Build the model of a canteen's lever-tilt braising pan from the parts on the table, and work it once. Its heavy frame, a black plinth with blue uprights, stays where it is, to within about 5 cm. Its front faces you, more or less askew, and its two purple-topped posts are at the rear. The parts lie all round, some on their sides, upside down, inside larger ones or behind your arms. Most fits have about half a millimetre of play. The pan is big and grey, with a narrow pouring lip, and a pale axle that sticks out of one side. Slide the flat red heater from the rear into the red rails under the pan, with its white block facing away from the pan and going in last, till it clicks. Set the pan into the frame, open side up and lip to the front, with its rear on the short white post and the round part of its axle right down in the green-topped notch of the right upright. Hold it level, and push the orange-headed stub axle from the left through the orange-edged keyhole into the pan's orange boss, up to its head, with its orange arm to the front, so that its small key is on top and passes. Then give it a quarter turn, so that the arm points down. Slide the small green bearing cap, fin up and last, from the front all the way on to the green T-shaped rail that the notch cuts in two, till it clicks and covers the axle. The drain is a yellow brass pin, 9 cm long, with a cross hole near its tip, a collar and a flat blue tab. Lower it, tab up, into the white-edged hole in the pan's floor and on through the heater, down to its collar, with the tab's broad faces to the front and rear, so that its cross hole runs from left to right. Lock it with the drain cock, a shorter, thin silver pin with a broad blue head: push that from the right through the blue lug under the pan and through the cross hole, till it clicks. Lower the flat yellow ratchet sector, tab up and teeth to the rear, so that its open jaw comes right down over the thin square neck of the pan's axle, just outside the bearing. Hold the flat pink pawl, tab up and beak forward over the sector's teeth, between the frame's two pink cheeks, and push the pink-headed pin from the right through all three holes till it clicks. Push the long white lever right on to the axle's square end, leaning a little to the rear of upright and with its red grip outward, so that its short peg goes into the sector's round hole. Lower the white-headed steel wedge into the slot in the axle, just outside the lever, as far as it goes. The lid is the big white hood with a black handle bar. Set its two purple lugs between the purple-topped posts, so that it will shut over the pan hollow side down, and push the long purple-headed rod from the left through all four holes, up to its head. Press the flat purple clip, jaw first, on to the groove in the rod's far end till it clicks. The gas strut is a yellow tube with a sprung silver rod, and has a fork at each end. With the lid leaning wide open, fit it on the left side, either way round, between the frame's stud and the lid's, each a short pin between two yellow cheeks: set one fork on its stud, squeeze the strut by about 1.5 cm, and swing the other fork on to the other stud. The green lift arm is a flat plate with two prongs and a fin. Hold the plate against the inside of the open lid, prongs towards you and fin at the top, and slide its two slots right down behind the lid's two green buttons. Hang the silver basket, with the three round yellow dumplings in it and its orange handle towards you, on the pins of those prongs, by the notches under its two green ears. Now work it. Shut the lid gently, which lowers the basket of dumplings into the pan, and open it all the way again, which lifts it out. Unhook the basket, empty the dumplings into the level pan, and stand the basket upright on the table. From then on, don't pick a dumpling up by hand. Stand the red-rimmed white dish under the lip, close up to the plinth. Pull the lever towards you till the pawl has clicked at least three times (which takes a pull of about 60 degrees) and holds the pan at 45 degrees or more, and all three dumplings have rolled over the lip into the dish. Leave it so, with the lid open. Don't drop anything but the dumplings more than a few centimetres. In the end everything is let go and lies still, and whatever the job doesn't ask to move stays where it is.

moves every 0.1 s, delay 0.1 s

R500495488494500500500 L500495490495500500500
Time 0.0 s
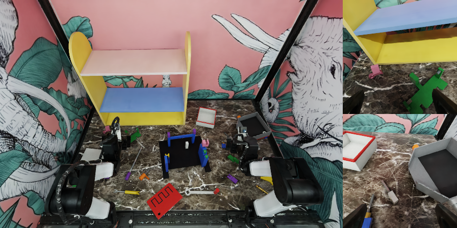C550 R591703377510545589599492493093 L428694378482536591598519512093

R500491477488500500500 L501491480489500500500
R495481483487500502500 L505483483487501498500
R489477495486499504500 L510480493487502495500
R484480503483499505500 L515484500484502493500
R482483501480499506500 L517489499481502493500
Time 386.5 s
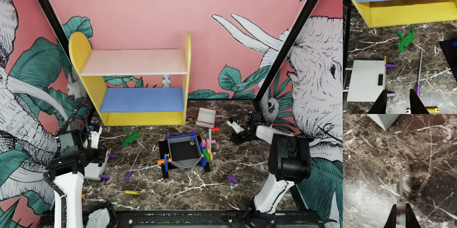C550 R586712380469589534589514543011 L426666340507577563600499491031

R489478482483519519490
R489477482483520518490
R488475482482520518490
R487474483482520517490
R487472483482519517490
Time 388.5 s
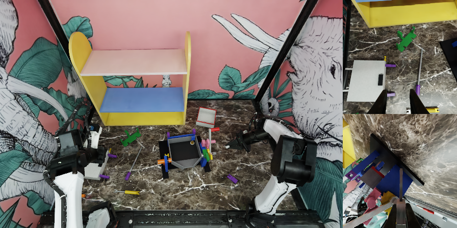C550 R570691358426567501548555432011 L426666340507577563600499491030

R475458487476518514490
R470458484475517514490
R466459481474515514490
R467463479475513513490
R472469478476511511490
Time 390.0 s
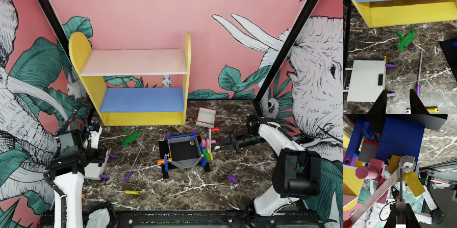C550 R553678347414551497517522404011 L426666340507577563600499491030

R496494496498501503490
R496492497498501503490
R496492496498500503490
R496492496498500503490
R496492496498500503490
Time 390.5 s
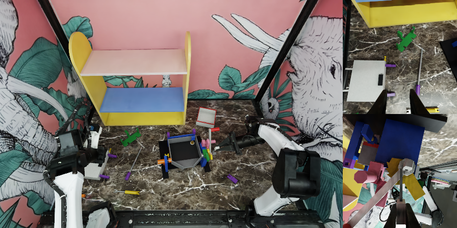C550 R553679347414551497516523404011 L426666340507577563600499491030

R497492495498500502490
R498494496
R499495497
R499496498
R500497500
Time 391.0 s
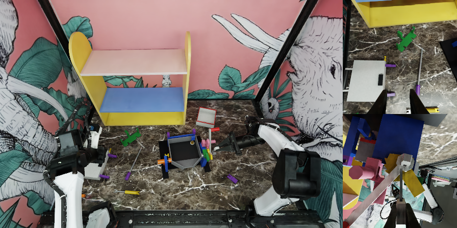C550 R552677346413549496516521404011 L426666340507577563600499491030

hold
hold
R501499502
R500500502
hold
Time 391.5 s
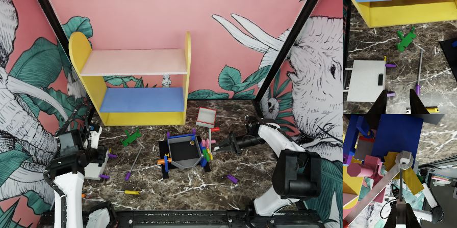C550 R552677346413549496516521404011 L426666340507577563600499491030

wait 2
R500503501
R500506500
R500508500
R500507500
R500507499
R500507498
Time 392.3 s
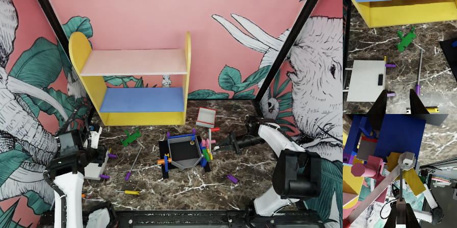C550 R552677347413549497516522404011 L426666340507577563600499491030

R500507497
R500507497
R500506498
R500504499
R500502500
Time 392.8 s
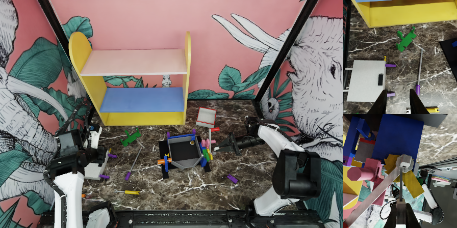C550 R552678346413549497516522404011 L426666340507577563600499491030

hold
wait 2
R501504499499501500490
R501507499
R502507495496501500490
R502505492494500499490
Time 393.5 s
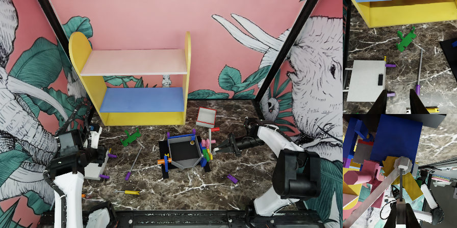C550 R552679346412548497515521403011 L426666340507577563600499491030

R502505494489500498490
R501505495485500497490
R501505499483500497490
R501504501484500497490
R501502501487500497490
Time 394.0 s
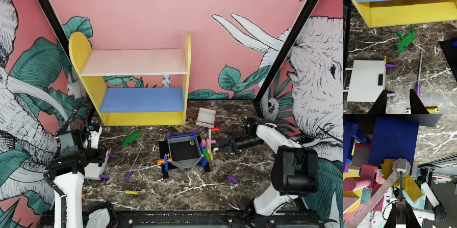C550 R552680346412548493515514402011 L426666340507577563600499491030

R501503501489499497490
R501504503490499497490
R501505503491499497490
R501504502493500497490
R501502501495500498490
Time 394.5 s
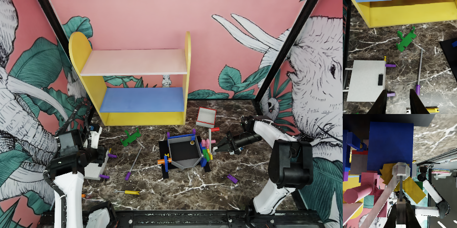C550 R552681348413548488515503401011 L426666340507577563600499491030

R501500501497500498490
R501500501497499498490
R501509503499499497490
R501516505500499497490
R501517504501499497490
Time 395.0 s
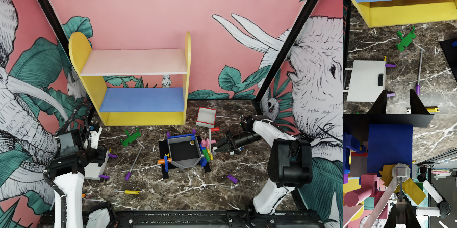C550 R552682348414549487516501401011 L426666340507577563600499491030

R502519503501499497490
R502519502501499497490
R503519501500499497490
R503516501
R503515500
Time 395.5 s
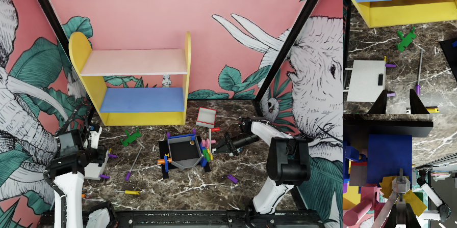C550 R552687348415551486517501401011 L426666340507577563600499491030

R504515499500499497490
R504516499499499496490
R505517499499499496490
R505517499499499496490
R505516498499499496490
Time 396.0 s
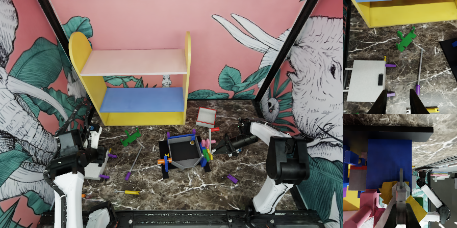C550 R551689348415551486517501401011 L426666340507577563600499491030

R506515498499499496490
R506515498499499496490
R505515498499499496490
R505515498498499496490
R505515498498499496490
R505514499499499496490
R505513499499499495490
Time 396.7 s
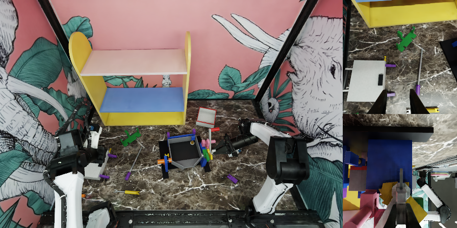C550 R551689348415550486516501401011 L426666340507577563600499491030

R505513499499498495490
R505513499499498495490
R505513498499498495490
R505513499499498495490
R505513499499498495490
R505513499499498495490
R505513499499498495490
R505513499500498495490
R502507499500499497490 L499504502498506506506
R499501500500500500490 L498508505496513511506
R500501500500500500514 L496512508493518515500
R500501500500500500510 L495513511492521517500
R500502500500500499508 L495512512492523518500
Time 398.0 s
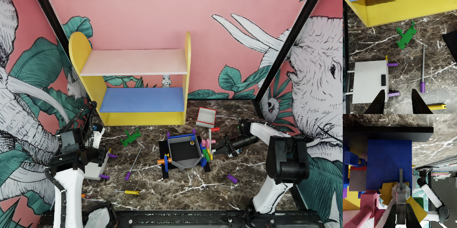C550 R552689348415550486516500401017 L426670342507581559598506480036

L495511512492525518500
R504493499 L495509511493526518500
R508489497498499501500 L496510511493526517500
R513486497499499501500 L496513509492526516500
R516484500 L497514509491527515500
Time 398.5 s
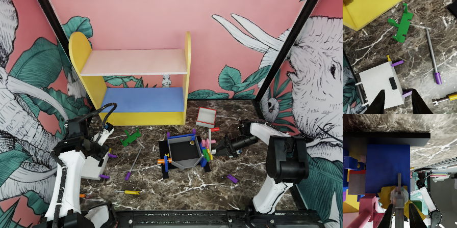C550 R553690348416552485517500402021 L424677347506588546586519452036

R519484502507497499500 L497514509491527514500
R521485502512494498500 L497515508491527513500
R520486499518492495500 L498515506491527512500
R519486498522491494500 L498515505491526511500
R517485496525490492500 L499516505490527511500
